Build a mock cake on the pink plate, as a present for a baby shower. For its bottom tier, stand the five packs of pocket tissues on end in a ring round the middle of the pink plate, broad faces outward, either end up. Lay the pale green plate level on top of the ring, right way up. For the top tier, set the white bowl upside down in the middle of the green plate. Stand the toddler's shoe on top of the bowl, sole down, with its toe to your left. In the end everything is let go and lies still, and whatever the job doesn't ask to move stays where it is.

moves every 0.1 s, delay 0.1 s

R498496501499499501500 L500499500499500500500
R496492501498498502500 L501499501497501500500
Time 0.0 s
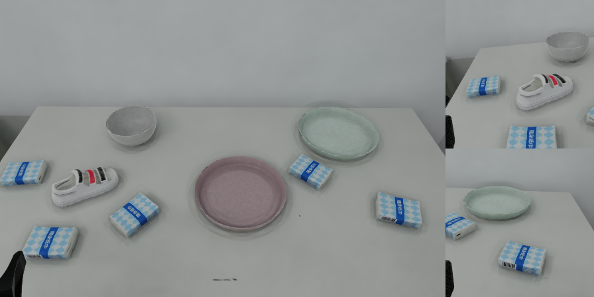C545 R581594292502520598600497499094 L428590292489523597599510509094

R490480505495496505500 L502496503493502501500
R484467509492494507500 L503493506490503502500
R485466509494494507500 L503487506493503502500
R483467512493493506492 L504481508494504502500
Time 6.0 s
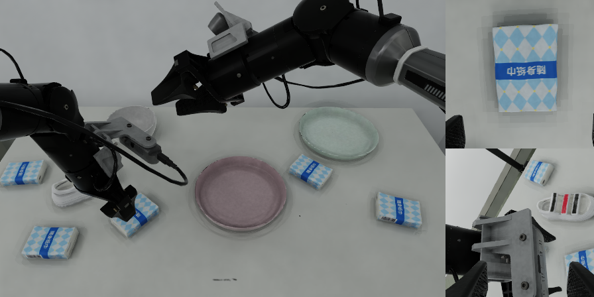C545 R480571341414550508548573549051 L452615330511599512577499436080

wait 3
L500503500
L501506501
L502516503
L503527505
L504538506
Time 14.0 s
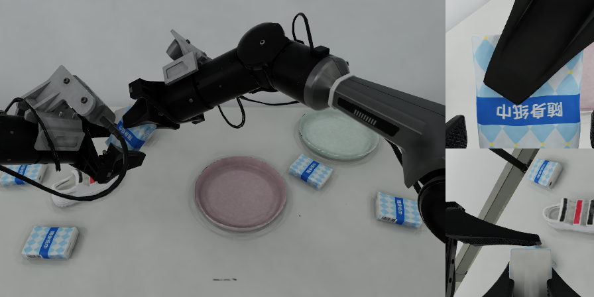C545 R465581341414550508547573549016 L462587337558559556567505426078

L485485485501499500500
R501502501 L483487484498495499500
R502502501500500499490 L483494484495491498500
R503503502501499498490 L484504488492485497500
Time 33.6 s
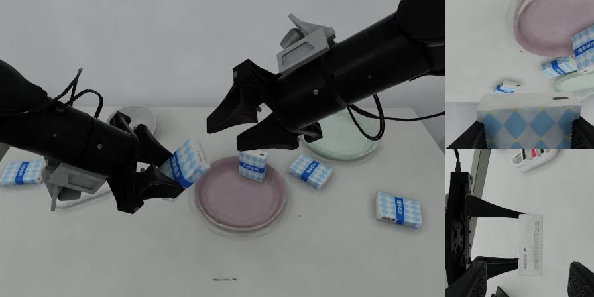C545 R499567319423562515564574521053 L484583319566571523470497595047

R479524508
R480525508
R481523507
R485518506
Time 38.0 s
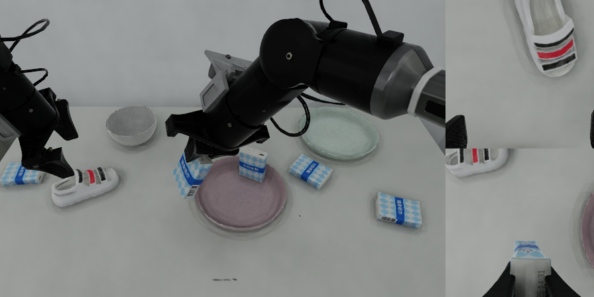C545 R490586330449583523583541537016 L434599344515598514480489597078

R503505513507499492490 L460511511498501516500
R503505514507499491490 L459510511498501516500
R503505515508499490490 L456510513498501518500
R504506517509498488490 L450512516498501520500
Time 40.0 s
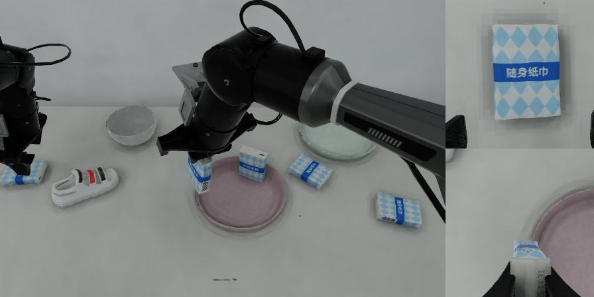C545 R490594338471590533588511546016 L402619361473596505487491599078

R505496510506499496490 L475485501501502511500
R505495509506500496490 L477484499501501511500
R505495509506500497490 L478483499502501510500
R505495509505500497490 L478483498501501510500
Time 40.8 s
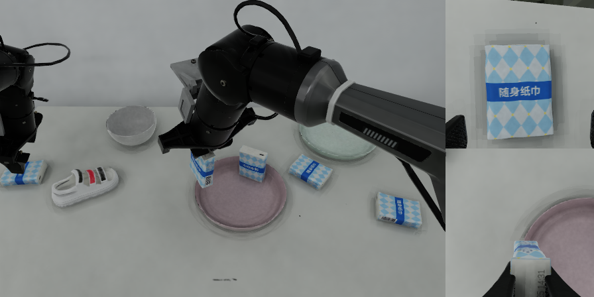C545 R491593340474589537588505548016 L398617362467594506488490599078

L491491499500501504500
L496496500
L498499500
hold
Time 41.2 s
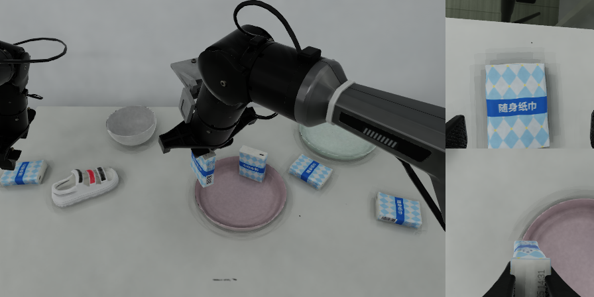C545 R491593340475589537588505548016 L396616362464593507489489599078

hold
R500502501499500499490 L499502501
R501505501498500498490 L498505501498500500500
R503516501494500495490 L494515500495500499500
R505526501490500492490 L491525499492501498500
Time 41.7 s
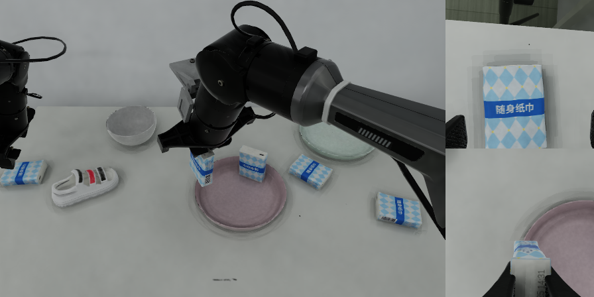C545 R491595341476590536588505547016 L395616363464593507490488599078

R509534502490499492490 L489535495490500497500
R512539502492499494490 L489539494490499496500
R514538503494500497490 L492534495493499497500
R513537504496500498490 L494528495495499498500
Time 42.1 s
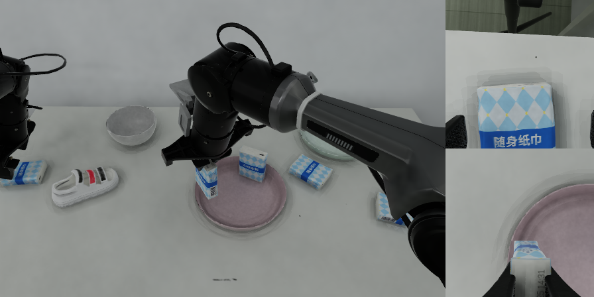C545 R493606342483594529588502547016 L390627362466594499490498599078

R511532503 L498518497497499498500
R508527502 L499511499
R506519500 L501507499
R505513499 L502504500
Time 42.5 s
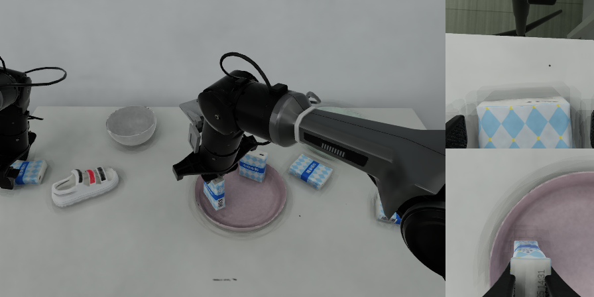C545 R495615344483595528588501547016 L389631361466594496490500599078

R504508498 L502504500
R504505498 L502504499
R505504498 L502504499500499499460
R505504497 L502503499500499499460
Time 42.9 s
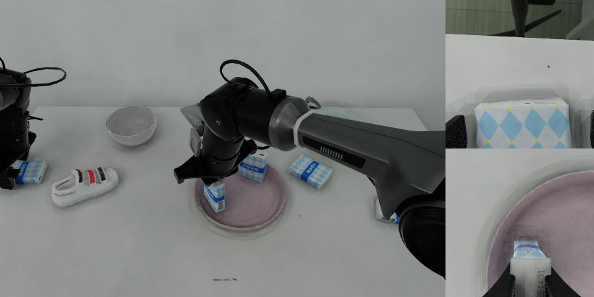C545 R495616344483594528588502548016 L389631361466594497490500599064

R505505497 L502502499500500499465
R503503498 L502502499499500499482
R502501499 L501500498499500500482
R501501499 L500497498500500500482
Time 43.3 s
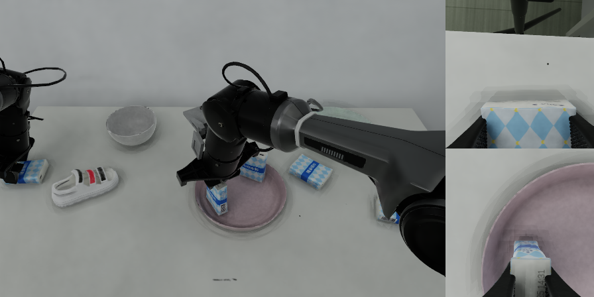C545 R496617343484595527588502547016 L389631361467594497489500599047

R500502499 L502491498
R499502500 L503485498501500499490
R499502500 L506475498502501498490
R500502500 L509468497503501498490
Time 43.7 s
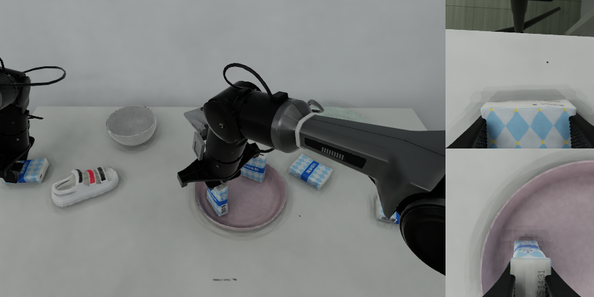C545 R497618343483595526588502547016 L390629362468595498489498599047

R500502500500500500540 L516463495504501496490
R500501500500500500540 L522461493505501494490
R500501500500500500537 L527461492506501492490
R500501499500500500518 L531462492506502491490
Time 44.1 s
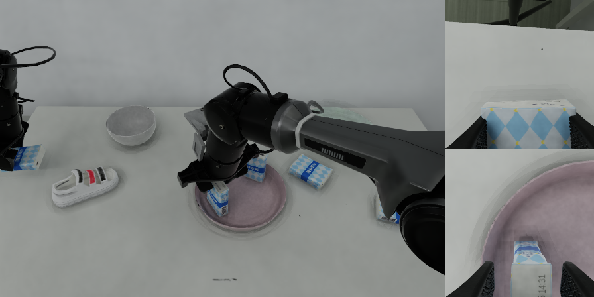C545 R496618343483595527588502548057 L394617360473596504489493599047

R500501499500500500505 L526473494505502493490
R500498500 L527474492505502493490
R499494500 L529473491505502492490
R500494500 L525477493504502493490
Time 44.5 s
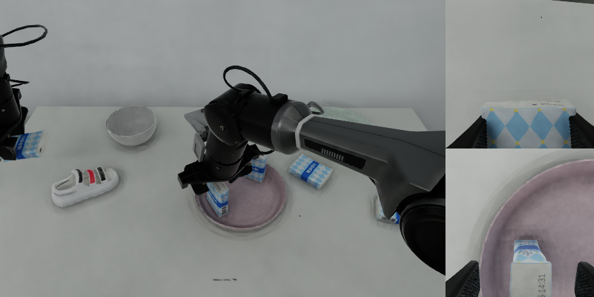C545 R497618343483595526588502548061 L402607358481598510488488599047

R500483500 L529474493506503492490
R500472500 L533471489506503490490
R498462497500501503500 L538468486507504489490
R496456495500501505500 L540467485508504488490
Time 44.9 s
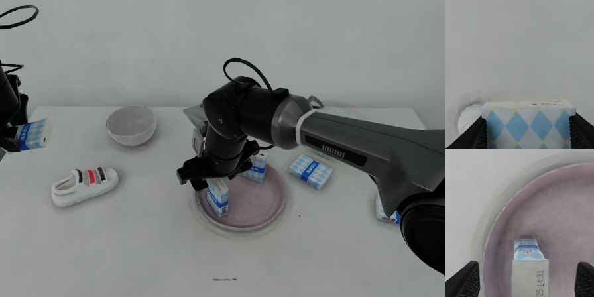C545 R496613343483595526588503547061 L410597354489598516489482598047

R489457489500503511500 L541472484507504487490
R483461484500503516500 L543478484507504486490
R486473487500503513500 L532489490504503490490
R481476485500504515500 L534495490504503489490
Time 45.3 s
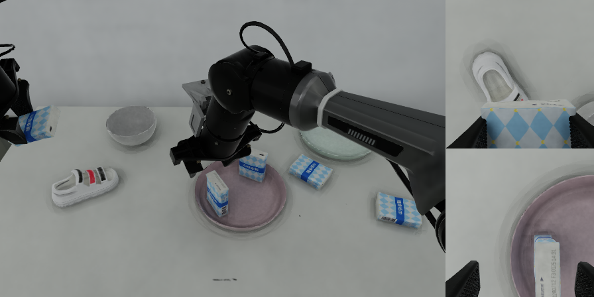C545 R493601340472592527588514545061 L420588348501597523490477597047

R477475482499505519500 L538498489505504487490
R472471479499505523494 L544503485505504484490
R468467478500505525494 L546506484504503483490
R475475484501504519500 L536506491503502487490
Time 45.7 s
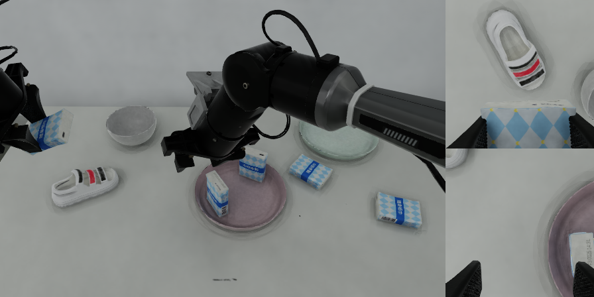C545 R488595335457586528587531539056 L431588340513596526490476596047

R475475484501504519500 L535508491503500487490
R474474483500505520500 L537510488503500485490
R477476486500504518500 L533510491502499487490
R477475487500504518500 L531509491502499487490
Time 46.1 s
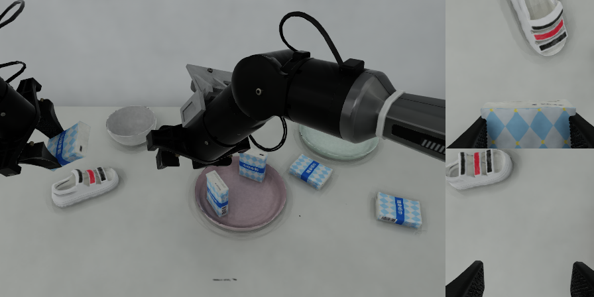C545 R482589329444577530582546536056 L439590334523594527488476596047

R477475487500504518500 L529508492502498487490
R478476487500504518500 L528509491502498488490
R482480491501503514500 L522507497501498490490
R484482493501503512494 L519506499501498491490
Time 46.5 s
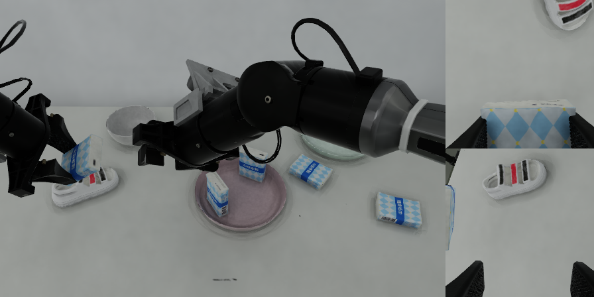C545 R477584325434568532575557533056 L445591329530591528486475596047

R485483495501503511494 L517506500500498491490
R486483495500503512500 L517506500500497492490
R487484495500503511500 L517506500500497492490
R488485496501503510500 L516506501500497492490
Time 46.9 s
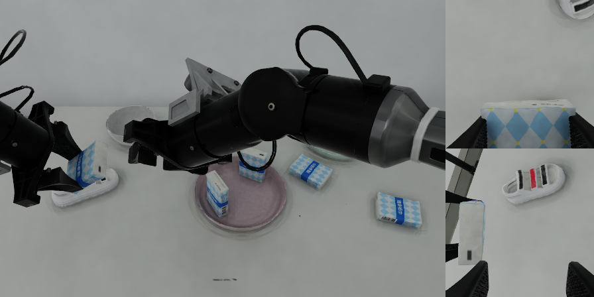C545 R474581323430563533571563530051 L447592327533590529485475596047

R488486497501502509500 L515505502500498492490
R489486497501502509500 L515505502500497492490
R489486497501502508500 L515506501500497492490
R491488498502502507500 L514506503499497493490
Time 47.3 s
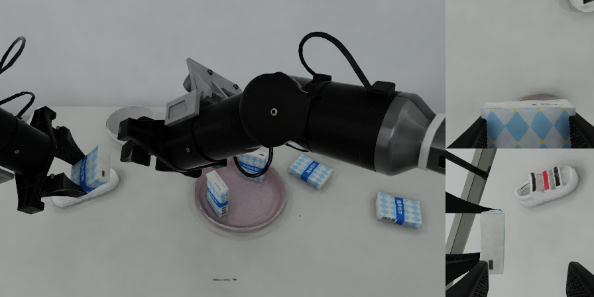C545 R473579322427559534568567529051 L449593325535589530483475595047

R492489500502502505500 L512505505499498494490
R494491501501502505500 L511504506499498494490
R494492501501501504500 L510504506499498494490
R495492502501501504500 L510504506499498495490
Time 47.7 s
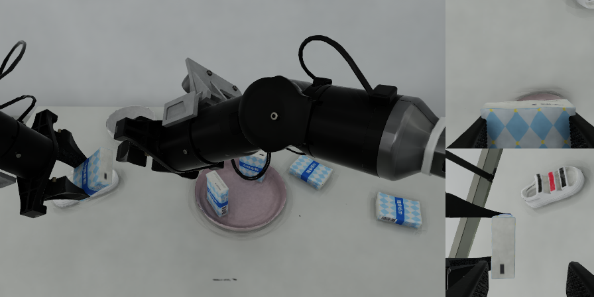C545 R472579321427558535568568529051 L449593325536588530483475595047

R494492502501501504500 L509504506499497495490
R495493502501501503500 L508504505499498496490
R496495501 L505504503499499497490
R497496501 L503503502
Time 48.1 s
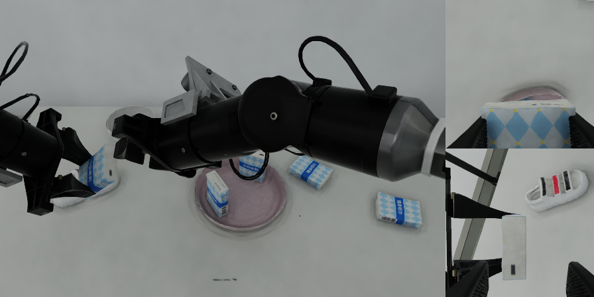C545 R471578321425556536566569529051 L451593326539587531481475595047

R498497501 L501502501
R499498501
hold
hold
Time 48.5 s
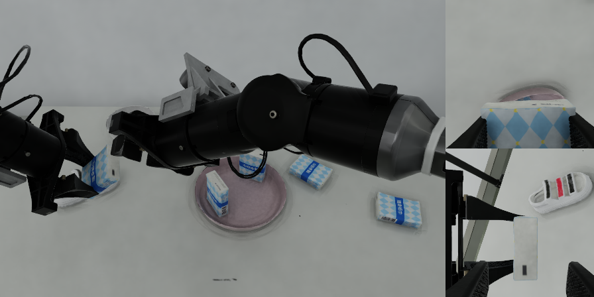C545 R471577322425555536566570529051 L452594326539587530480476595047

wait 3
R499503501
R497504501
R492509503
R486513505501500500500
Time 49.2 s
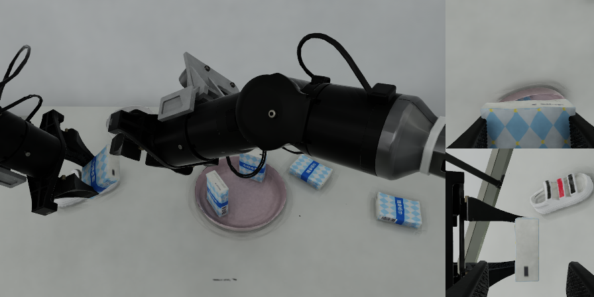C545 R470577322425555536565570529051 L452594326539587530480476595047

R481517508
R478519510
R478517511501499500500
R479515510
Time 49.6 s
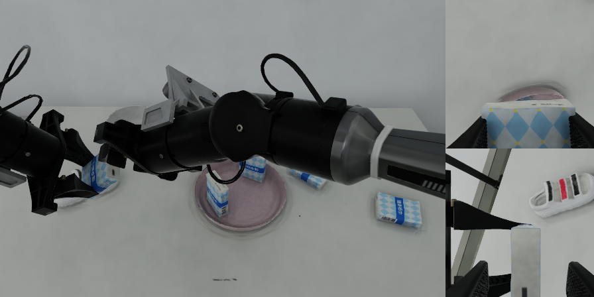C545 R463584325425556536566569529051 L452594326539587530480476595047

R484510508
R488506506
R493501504
R496498502
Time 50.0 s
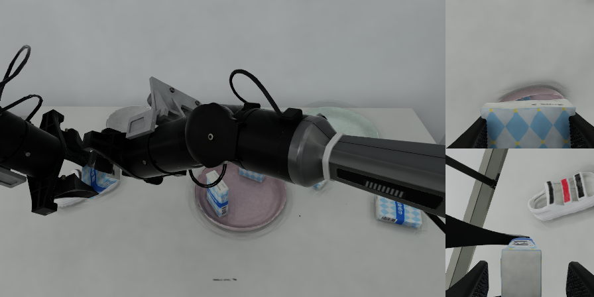C545 R458588327425556536566569530051 L452594326539587530480476595047

R498497501
R499496501
R500496500
R500496500
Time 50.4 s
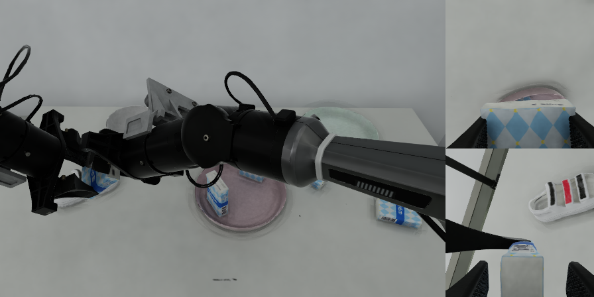C545 R458588327425556536566569530051 L452594326539587530480476595047

R500496500502500501460
R500496500501500501460
R501497500501500501464
R502499499500500500483
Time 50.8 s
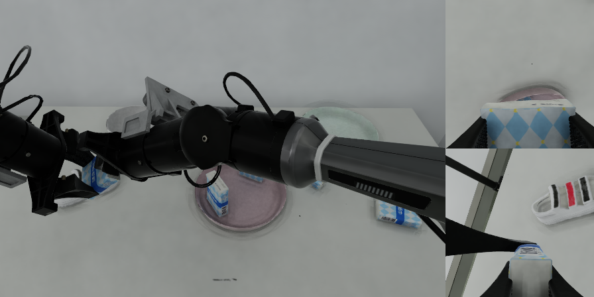C545 R457588327425555536565570531016 L452594326539587530480476595047

R501499498500500500485 L500499500500499500532
R501499499500500500485 L500500500500499500532
R502498499500500500485 L500499500500500500523
R501498500 L500499500500500500505
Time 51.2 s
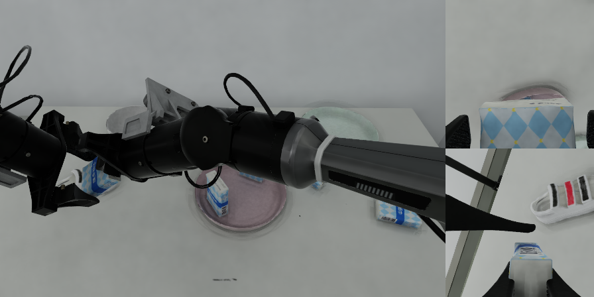C545 R457588327425555536565569530016 L452594326539587530480476595078

L499498499
L499496499
L496489496
L493482494
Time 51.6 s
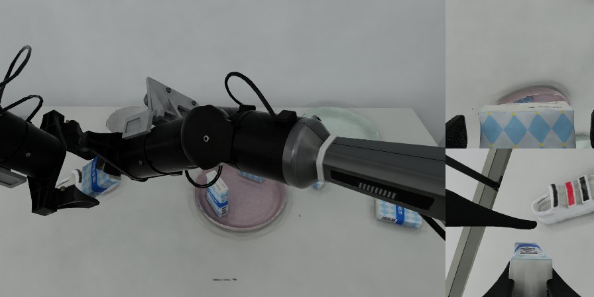C545 R457588327425555536565570530016 L452593326539587530480476595078

R505500501500501499490 L492480494
R509501502500501497490 L492483494
R522503506499504493490 L493487494
R535506511498506489490 L494488495
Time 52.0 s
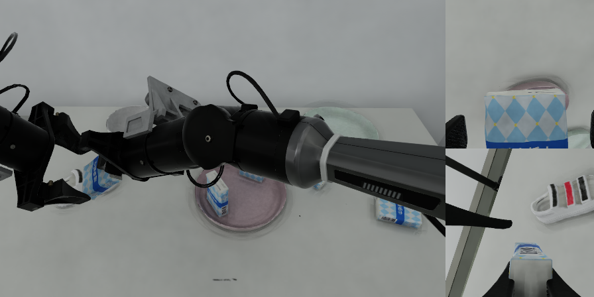C545 R459587327426556537567568530016 L450588324540587530481476595078

R538508513497507489490 L495490496
R542509516497508488490 L496492497
R543510516498508487490 L496494498
R546510516498508486490 L497495499
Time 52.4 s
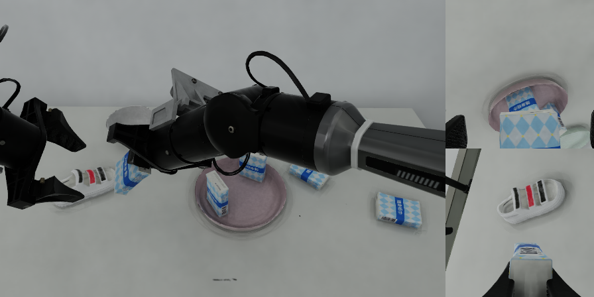C545 R472588330436565540576560523016 L449587324540587530481476595078

R537509513498507489490 L497496499
R537510513498507488490 L497496499
R540511514498507487490 L497496498
R546513516497508485490 L497495498
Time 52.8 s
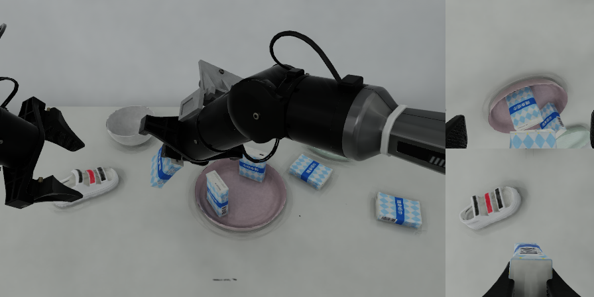C545 R483588334447573543584552517016 L449586324540587530481476595078

R539512514498507488490 L498496499
R540512513497507488490 L499497500
R542511514497508487490 L499498500
R548513515497509485490 L499498499
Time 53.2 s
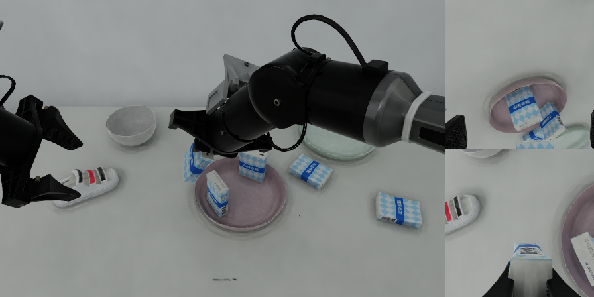C545 R495589338458579545590542510016 L449585323540587530481476595078

R540511513498507487490
R540510513498507487490
R543510514498508486490
R548510515497509485490
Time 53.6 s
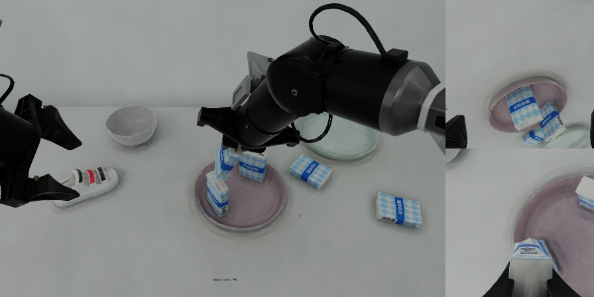C545 R506591341471584546595532503016 L448585323540587530481476595078

R542509514498508486490
R538509512498507487490
R534509510498506488490
R533509510497506489490
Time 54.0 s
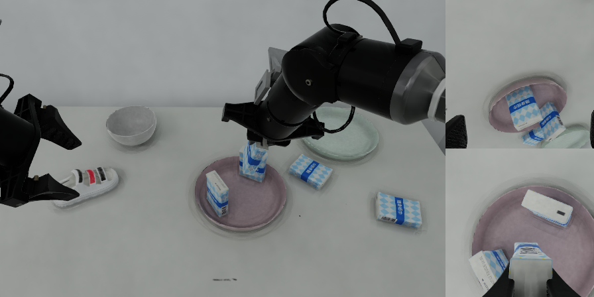C545 R516591344482587547597523497016 L448585323539587530481476595078

R531510509497506489490
R527510508497505490490
R524512507497504490490
R522513506497504491490
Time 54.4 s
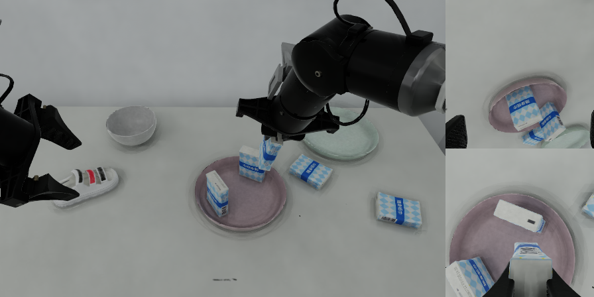C545 R521590346487587547598518493016 L448585323539587530481476595078

R519513505497503491490
R519514505497503491490
R520514505497504491490
R521514506497504491490
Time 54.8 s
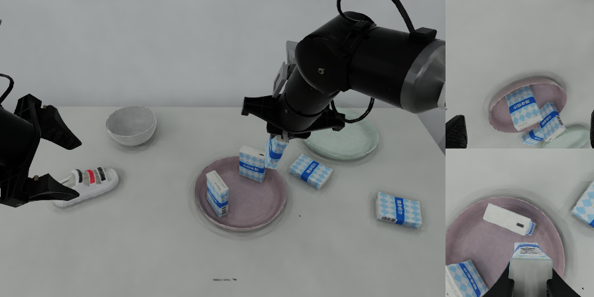C545 R524590346490588547598516492016 L448585323539587530481476595078

R520514505497504491490
R517513504497503492490
R515513504497503493490
R514513503497502493490
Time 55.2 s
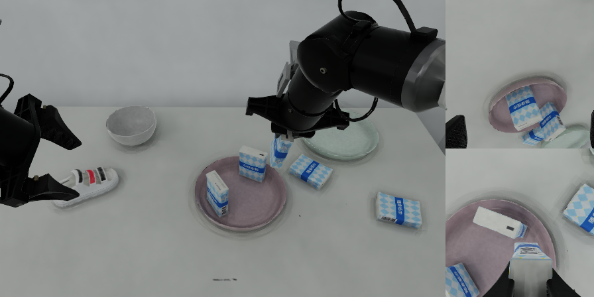C545 R525590347492588547599514491016 L448585323539587530481476595078

R513513503497502493490
R513513503497502493490
R511511502498502495490
R507506501499502497490
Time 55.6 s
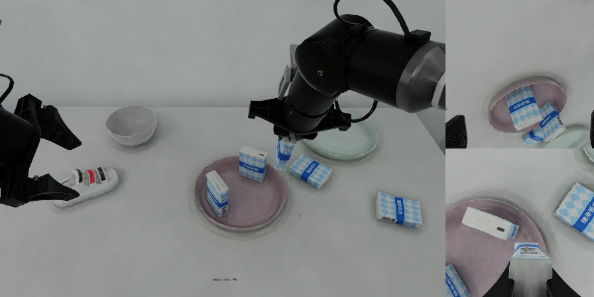C545 R528593347496589545599510490016 L448585323539587530481476595078

R504503500
R502502499
R501502499
hold
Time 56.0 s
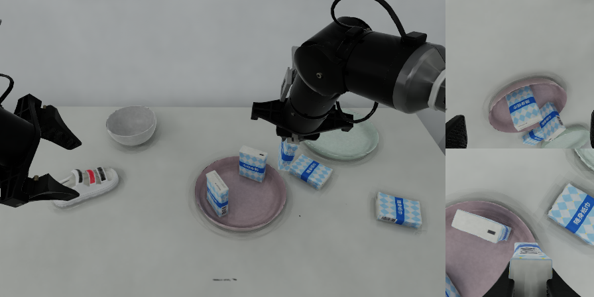C545 R528593348497589545599509488016 L448585323539587530481476595078

hold
R500504500498500499490 L501500500
R499507500497500498490 L502500501501501500500
R497517500494500496490 L504499501502502500500
R495524501492500496490 L505499501502503500500
R491531501493500497490 L508499501504506500500
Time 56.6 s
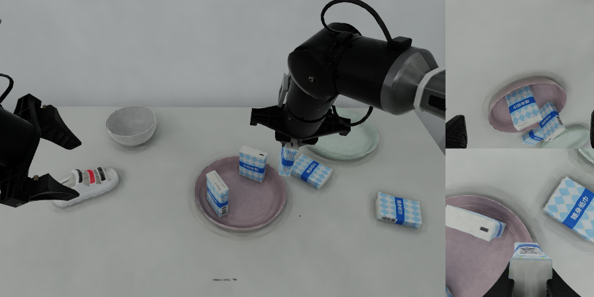C545 R529599348501592540599504487016 L448585323539587530481476595078

R487535500494499498490 L513498502506508500500
R484534500497499500490 L517498502507510500500
R482531501 L518499503507510500500
R484526500 L519499503508510500500
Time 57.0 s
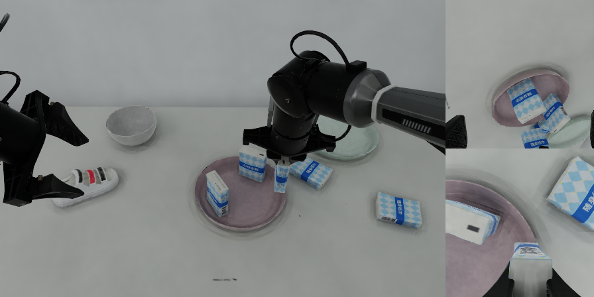C545 R526611349504594535599501487016 L452584323542585531490470595078

R488522499 L520499503508511500500
R492514499 L521498502509511500496
R494508499 L521498502509511500500
R496503498 L520498503509511500500
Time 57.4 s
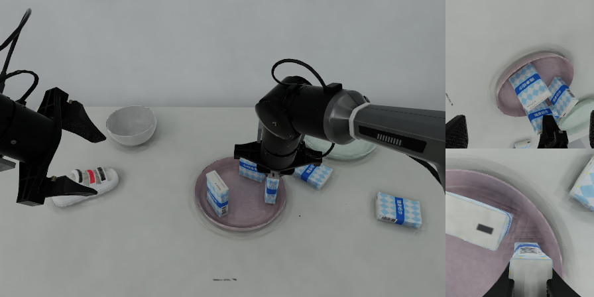C545 R524617349504594535599501487016 L458583324545583533501463593075

R496500498 L520498503509511500500
R497499497 L520498503509511500500
R497499498 L521498503509511500500
R497499498 L521497503509511500500
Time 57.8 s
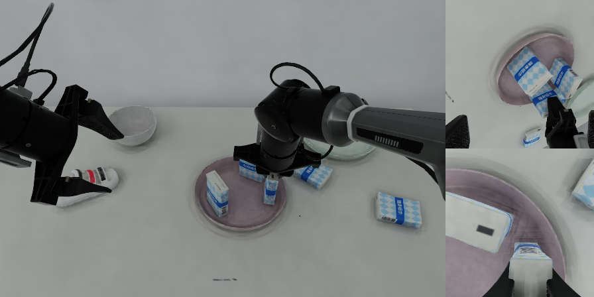C545 R524618349503594535599501487016 L463582324549581533513455588075

R496499497 L521497503509511500500
R497500498 L520498504509511500495
R498500499 L520498504509511500495
R499501500 L520499504509511500500
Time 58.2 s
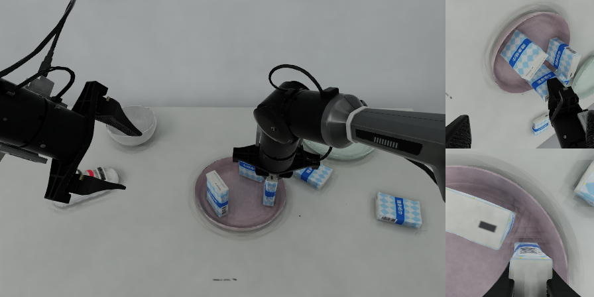C545 R523618348503594535599501487016 L469581324553578534524448582071

R500502500 L521500504508511500500
L521500505508510500500
R500502500 L521499505508510500500
R500501500500500500540 L521498506509510500500
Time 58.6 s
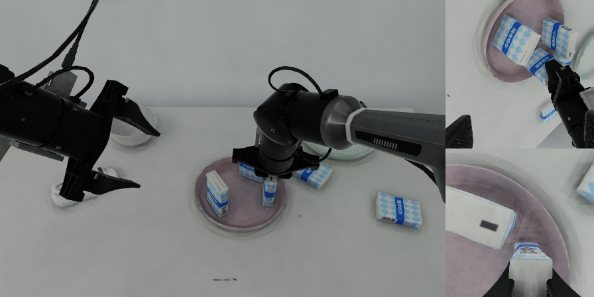C545 R523619348503594535599502487016 L475581324557576533535442574071

R500501500500500500540 L521497506510511499500
R500501500500500500537 L521496507510511499495
R500500500500500500518 L521495506510511499495
R500498500500500500505 L521494506510510499500
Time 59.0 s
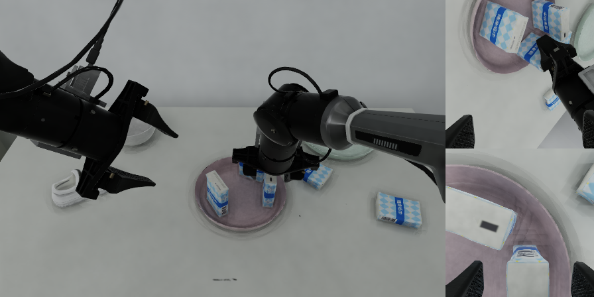C545 R523619348503593536599502487061 L481580324561573531544437564067

R500495500 L521494506510510500500
R501483500 L521494506510510500500
R501472499 L521494506510510499500
R504463499500503500500 L521494506510511499500
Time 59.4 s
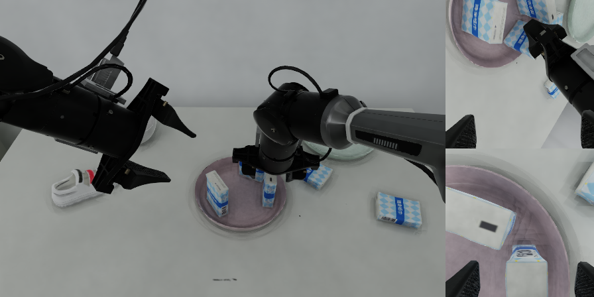C545 R523617348504594535599501487061 L486579324564571529552432552066

R506460497500505502500 L521494506510511499500
R515469495498511504500 L522493505510510499495
R523479494497516506500 L522493505510510499495
R531486495497522507500 L522493505510510499500
